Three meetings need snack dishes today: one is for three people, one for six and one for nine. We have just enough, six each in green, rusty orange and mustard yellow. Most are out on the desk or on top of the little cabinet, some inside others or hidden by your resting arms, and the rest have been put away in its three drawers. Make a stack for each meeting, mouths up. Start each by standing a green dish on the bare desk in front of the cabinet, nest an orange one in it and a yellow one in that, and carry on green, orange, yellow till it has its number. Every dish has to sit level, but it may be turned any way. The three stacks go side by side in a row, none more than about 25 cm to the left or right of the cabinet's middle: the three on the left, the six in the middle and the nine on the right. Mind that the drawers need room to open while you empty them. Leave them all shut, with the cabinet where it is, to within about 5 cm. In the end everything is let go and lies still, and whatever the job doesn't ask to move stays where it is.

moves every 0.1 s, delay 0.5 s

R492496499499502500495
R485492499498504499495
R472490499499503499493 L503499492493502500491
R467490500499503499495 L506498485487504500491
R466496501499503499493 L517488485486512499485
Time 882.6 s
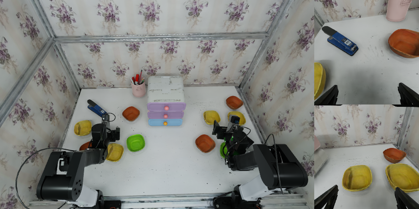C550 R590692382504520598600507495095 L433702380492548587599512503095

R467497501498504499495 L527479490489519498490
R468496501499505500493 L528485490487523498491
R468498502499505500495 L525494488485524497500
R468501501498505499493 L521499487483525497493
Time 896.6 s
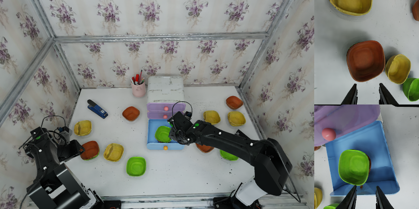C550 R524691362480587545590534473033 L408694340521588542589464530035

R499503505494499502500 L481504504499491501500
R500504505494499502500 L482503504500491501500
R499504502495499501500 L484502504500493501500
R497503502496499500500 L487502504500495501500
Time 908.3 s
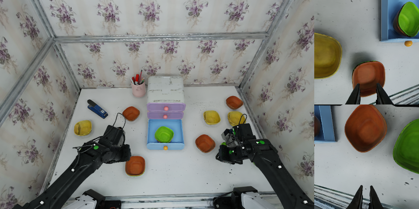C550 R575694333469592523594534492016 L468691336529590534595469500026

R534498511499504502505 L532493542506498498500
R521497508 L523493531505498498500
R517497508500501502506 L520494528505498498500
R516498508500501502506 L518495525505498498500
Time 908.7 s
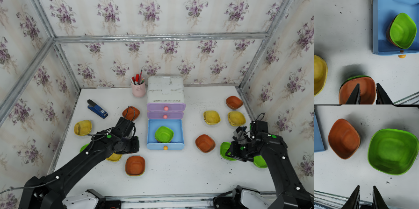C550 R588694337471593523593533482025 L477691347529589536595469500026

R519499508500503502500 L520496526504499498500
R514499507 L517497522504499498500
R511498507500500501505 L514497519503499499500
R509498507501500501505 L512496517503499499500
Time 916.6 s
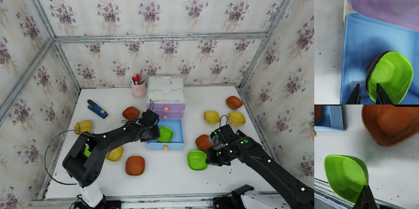C550 R559697329466593513594534500002 L497705368527587541593466510026

R496507503501501505499
R492514506501503510499
R494521504500504510499 L500500499500500500473
R496523503500504509499 L500500499500500500473
R498521500498503505499 L500500500500500500490
R500521495496502503499
R500512498498501502499
R500506501500501501499
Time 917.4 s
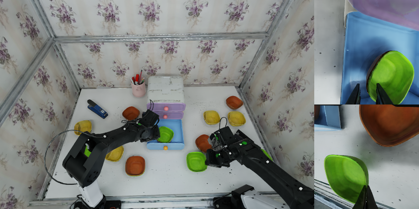C550 R558703328463592512593537498002 L497705368527587541594466510009

R500501502501500500526 L498488498498500501497
R500499501502500500526 L496476495497500502497
R500499501501500500518 L497462494498501501497
L500449496
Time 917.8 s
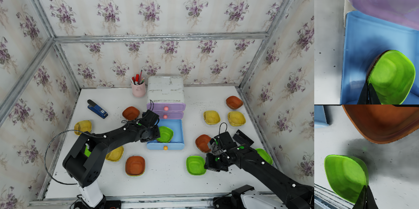C550 R559710327462592510592539495002 L497705368527587541594466510004

R505488496500497499500 L502441496502504498497
R509476491499494499500 L503437495503506497497
R510465500501487499500 L503445487502514498497
R509459510502481499500 L503454480501521499497
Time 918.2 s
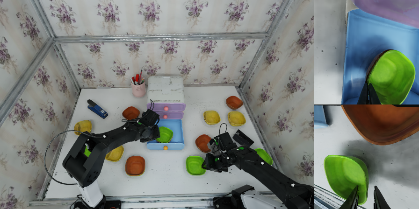C550 R559710327461591512592540496026 L496703367525589538594469511004

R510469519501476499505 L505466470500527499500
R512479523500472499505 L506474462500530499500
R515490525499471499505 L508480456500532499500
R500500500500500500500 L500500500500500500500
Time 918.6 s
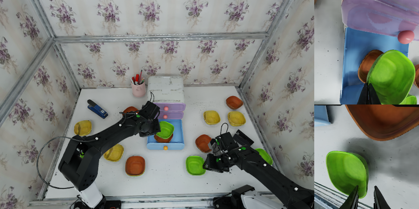C550 R560704327462592512592539500026 L497688368527588540594467508000

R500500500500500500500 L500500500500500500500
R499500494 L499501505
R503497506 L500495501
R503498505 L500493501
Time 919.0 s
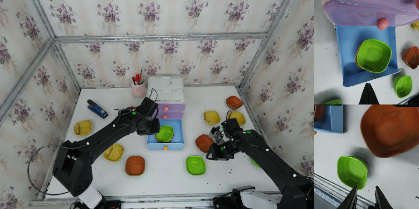C550 R565697337463593505592535518032 L498681360535588532593468485000

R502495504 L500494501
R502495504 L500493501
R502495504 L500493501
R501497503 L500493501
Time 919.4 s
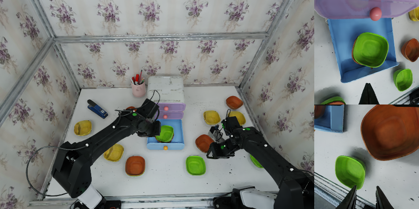C550 R564698336463593504592535518033 L499683359535589530594468485000

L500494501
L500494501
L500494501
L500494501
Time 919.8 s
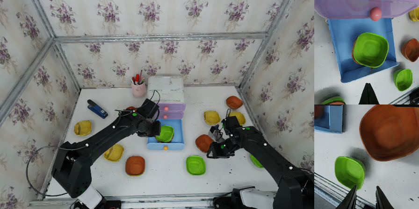C550 R564697337463593506592535518033 L499683359535589530594468485000

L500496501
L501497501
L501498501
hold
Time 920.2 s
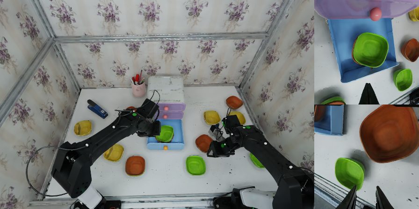C550 R565697338463593506592535519033 L499682359535588531594468485000

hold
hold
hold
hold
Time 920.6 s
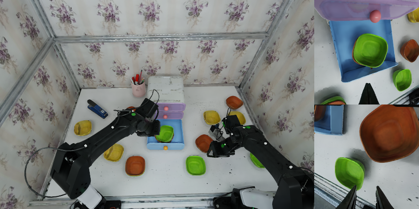C550 R565697337463593505592535519033 L499681359535588532593468485000

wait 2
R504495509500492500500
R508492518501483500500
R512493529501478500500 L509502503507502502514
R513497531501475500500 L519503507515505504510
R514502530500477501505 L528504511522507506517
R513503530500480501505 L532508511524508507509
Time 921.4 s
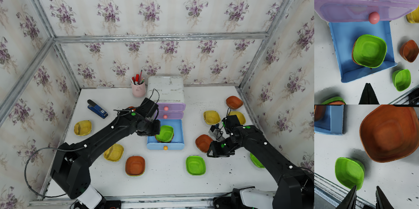C550 R565697338463593504592535519033 L499681360536588532593468485000

R508502517500485501500 L520508512519504506506
R506502515499487501500 L517510514517503506511
R506502512498488501500 L516513512516503507511
R508503516498489501500 L516516510515503507506
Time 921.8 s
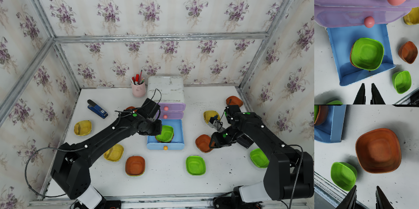C550 R570695351464593499587534536035 L504680360536585539593471477014

R506504509498491501500 L513516506511502506500
R504503505498492500500 L510515506509501505510
R503503503498493500500 L508514506508501505510
R503503504498494500500 L507516503507501505505
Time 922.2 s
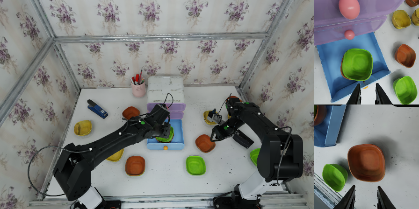C550 R573696360464593495581534547037 L511679363536577552592479466030

R504504503497495500500 L507517501505501505500
R504504502497496500500 L506517501504501505500
R504504502497496500500 L505516501504501505500
R504504501497496499500 L505516501504501505500
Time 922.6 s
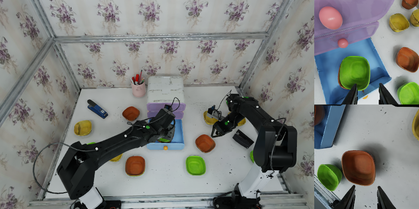C550 R575696365464593493578534553037 L515680364536573558591486461039

R503503500497496499500 L504516500504501504500
R502503498497497499500 L502517500503500504500
R502503495497498499500 L500517500501499504500
R502503494497499499500 L500515500501499503500
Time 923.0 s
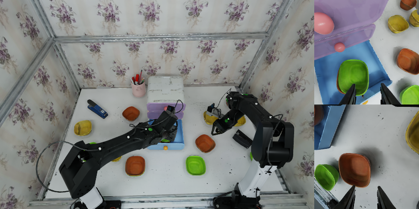C550 R576697368464593492575534556037 L517681365536571560590490459039

R502504494497499499500 L500515500500499503500
R502503494497499499500 L500514499
R502504494497499499500 L500513499
R502503494497500499500 L499509499
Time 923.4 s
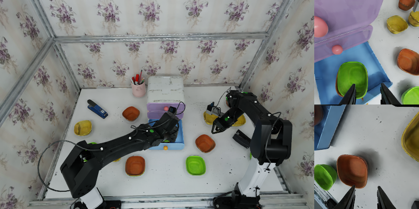C550 R576697370464593492574534558037 L518682365536570562590492457039

R501503495 L499503500
R501502496
R500502497
R500502498
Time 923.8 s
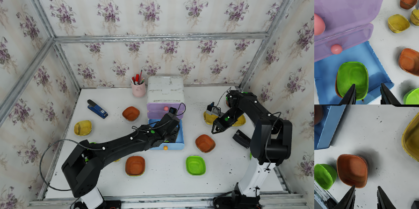C550 R576697370464593491574534558037 L518685365534571562590494457039

R500502498
R500502498
hold
hold
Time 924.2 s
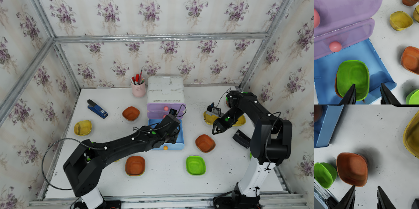C550 R576697369465593490574534558037 L518685365533571562590495458039

hold
hold
R496513504503500500500
R491526508506500500500
R489532504505499500500
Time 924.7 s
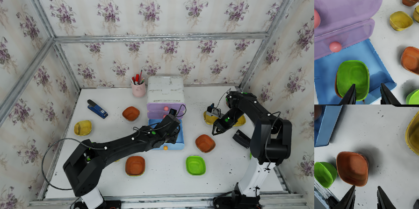C550 R576698368465593489574535557037 L518685365533571562590495458039

R488529504505499500500
R488522501503498500500
R489518497501499500500
R492510498500499500489
R494504500500500500489
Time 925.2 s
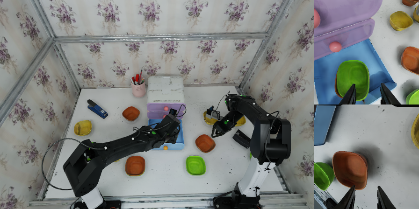C550 R576705366465593488574536557037 L518685365533571562590495458039

R498498507502501500467
R500495510503501500473
R500495510503501500491
R499496510503500500500
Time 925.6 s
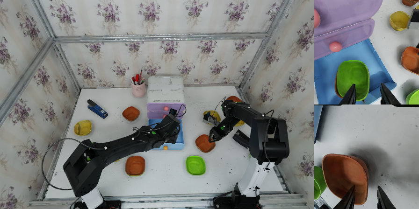C550 R574711363465593486574536557033 L518685365533571562590495458039

R499496509503500500500
R498496509503500500500
R498483502499504500497
R498469496495509500497
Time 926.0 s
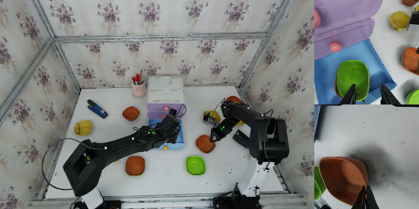C550 R574711363465593486574536557004 L518685365533571562590495458039

R497458497496514500497
R497451498498517500497
R495448497502519500497
R493448496504521500497
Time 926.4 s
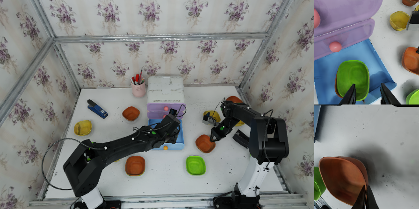C550 R574710364465593486574536556004 L518685365533571562590495458039

R488456486504521501497
R484464479504521501497
R480476469502519502497
R478485465501518502497
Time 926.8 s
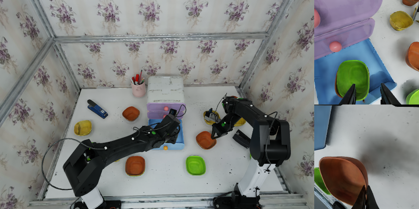C550 R574700364465593489582536545004 L518686365533571562590495458039

R478492466502517502497
R479496467503516501497
R479499468504514501497 L504507502501500499500
R481501470505513501497 L508515504502500498500
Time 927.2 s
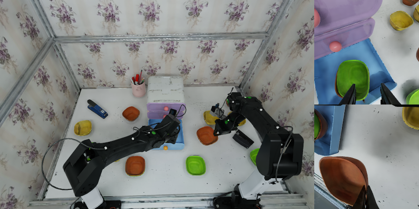C550 R571689358465594499590534529004 L518686365533571562590495458039

R487500483505510501497 L508514504
R489502487505509501497 L508518504502500499494
R489504490505509501497 L508519504501500499494
R488506486504507500497 L506521504
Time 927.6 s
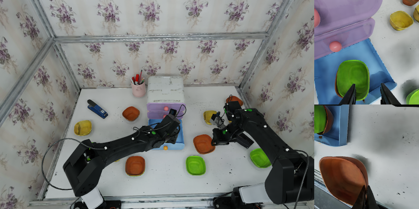C550 R565688343465594502592534516004 L518686365533571562590495458039

R490501492505506501497 L506518504500500500500
R492500497505506501497 L506514504501500500492
R493502499505506501497 L506511504501500500492
R493503498505505501497 L505511504501500500495
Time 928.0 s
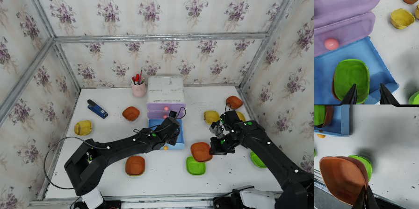C550 R561690334465594505594534509004 L519690365534570563590494457034

R494501499505504501497 L504512503
R494500500506503501497 L504512502
R494500501506503501497 L503511503
R494501500505503502497 L503511503
